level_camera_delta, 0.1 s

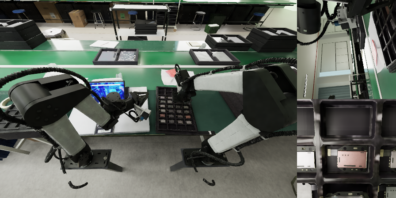R 198 530 394, 1 95 30, 100 0 -5, 28. L -5 426 359, 82 2 58, -8 99 7, 22. Camera 558, 1 79 62, 100 -1 0

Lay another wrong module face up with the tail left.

R503515497494501498496 L500500500500500500501
